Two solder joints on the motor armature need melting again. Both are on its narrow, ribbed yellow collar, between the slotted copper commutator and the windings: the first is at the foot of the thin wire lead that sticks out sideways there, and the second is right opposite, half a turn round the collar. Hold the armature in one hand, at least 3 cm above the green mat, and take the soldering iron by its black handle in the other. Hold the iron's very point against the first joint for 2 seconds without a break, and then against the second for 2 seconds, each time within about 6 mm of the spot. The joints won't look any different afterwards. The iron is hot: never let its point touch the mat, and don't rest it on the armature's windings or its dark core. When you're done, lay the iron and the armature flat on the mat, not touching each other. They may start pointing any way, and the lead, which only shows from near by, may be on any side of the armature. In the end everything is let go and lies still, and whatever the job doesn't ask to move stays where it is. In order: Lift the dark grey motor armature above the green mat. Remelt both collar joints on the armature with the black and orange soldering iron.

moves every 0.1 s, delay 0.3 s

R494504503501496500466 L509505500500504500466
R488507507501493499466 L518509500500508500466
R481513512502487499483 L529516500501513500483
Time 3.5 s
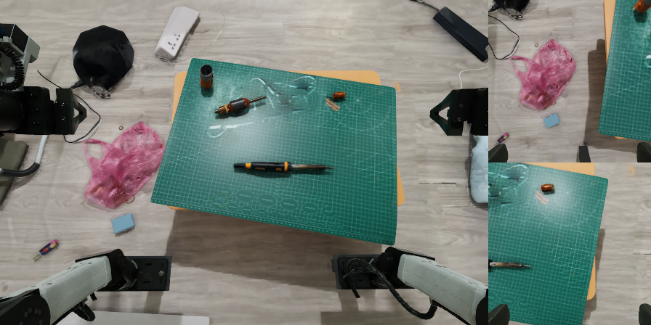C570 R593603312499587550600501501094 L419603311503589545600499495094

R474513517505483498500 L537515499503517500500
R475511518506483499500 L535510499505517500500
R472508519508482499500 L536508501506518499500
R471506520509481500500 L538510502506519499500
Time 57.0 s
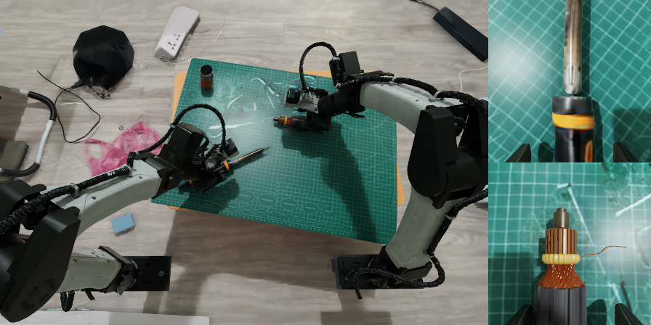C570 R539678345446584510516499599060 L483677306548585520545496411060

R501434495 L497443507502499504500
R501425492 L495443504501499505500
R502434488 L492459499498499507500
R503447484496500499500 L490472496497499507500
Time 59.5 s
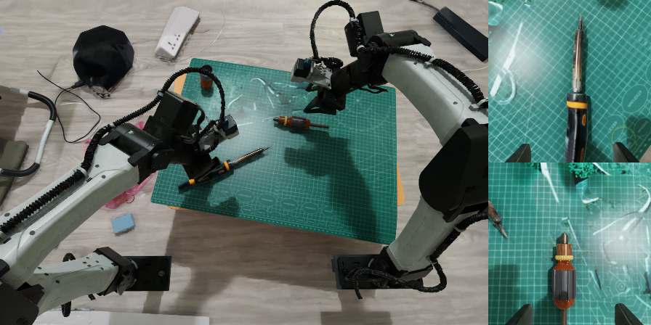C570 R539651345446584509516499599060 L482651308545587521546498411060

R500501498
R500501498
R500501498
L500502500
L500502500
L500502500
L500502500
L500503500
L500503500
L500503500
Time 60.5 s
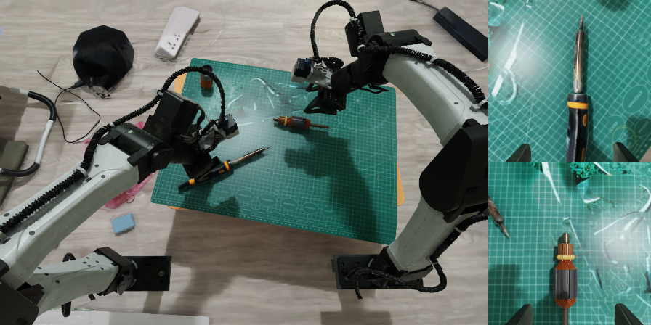C570 R539651345447584509516500599060 L482651308544587521547498412060

L500503500
L500503500
L500503500
L500502500
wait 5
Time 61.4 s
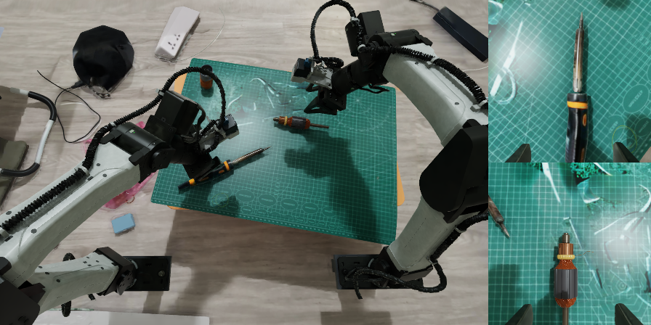C570 R539651345447584509516500599060 L482651308544587521547498412060

done
